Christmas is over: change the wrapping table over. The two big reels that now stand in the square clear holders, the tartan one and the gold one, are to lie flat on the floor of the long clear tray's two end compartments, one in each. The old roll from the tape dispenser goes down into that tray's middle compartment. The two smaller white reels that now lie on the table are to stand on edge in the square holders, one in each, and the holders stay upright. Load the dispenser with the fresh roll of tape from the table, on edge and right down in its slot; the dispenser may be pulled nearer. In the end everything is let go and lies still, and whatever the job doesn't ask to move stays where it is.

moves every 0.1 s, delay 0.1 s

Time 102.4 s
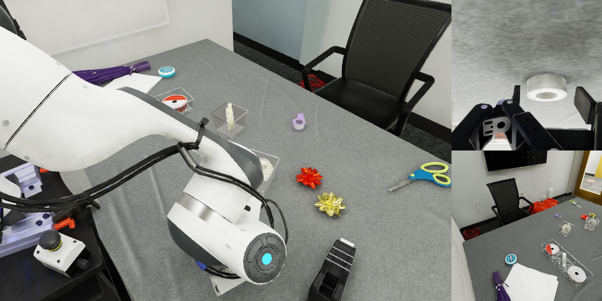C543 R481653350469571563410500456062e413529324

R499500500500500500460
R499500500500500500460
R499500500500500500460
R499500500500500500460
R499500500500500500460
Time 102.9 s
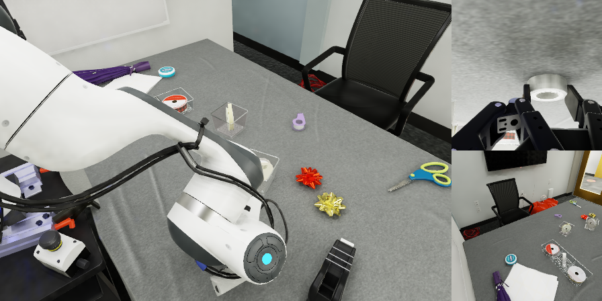C543 R481653350469571563410500456043e413528324

R499500500500500500460
hold
R499491500
R499482500
R500467499
R500452499
R507445494495499495490
R513444488491498490490
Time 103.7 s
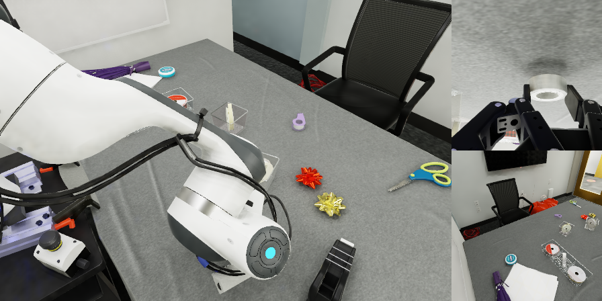C543 R485646349471573562410502456043e411524325

R521451481485496484490e477449511
R527461476480495479490e477451514
R531469473477493477490
R532474472476493476490
R534477470474492476490
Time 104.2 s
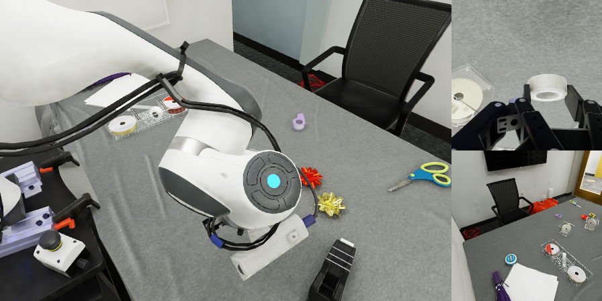C543 R500633339490590542414514450043e406512329

R535479470473491476490
R535480468472490477490
R535481467471490477490
R536482466470491478490
R536482465470492479490
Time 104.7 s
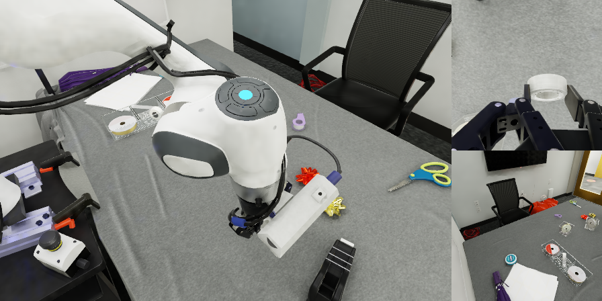C543 R518627328519598509427520435043e405506336

R537483466470493480490e507499527
R538483466470493480490
R539487467470494481490
R540491468471494482490
R540499473474495484490
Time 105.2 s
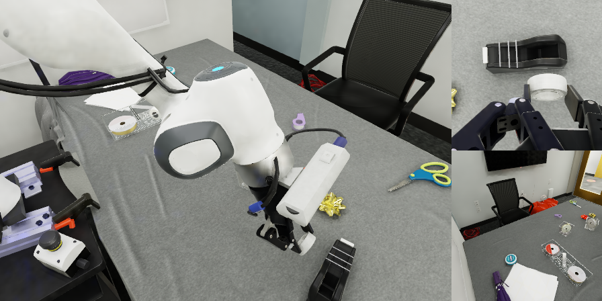C543 R533621315544586476438510422043e409509347

R542504475475495485490
R536517481481497488490
R530529487486497491490
R522531492492498494490
R517528494495498496490
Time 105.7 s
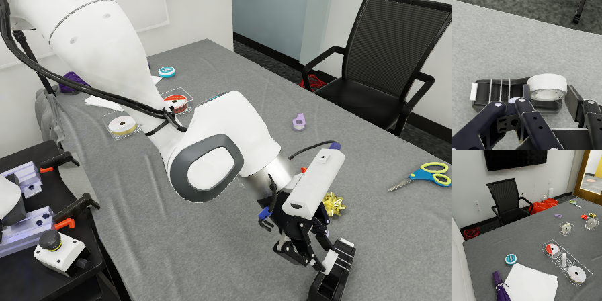C543 R541629310555574461442500419043e417521360

R514514493497499497490
R512502493498500497490
R510494495498500497490
R509492495499500497490
R507493496
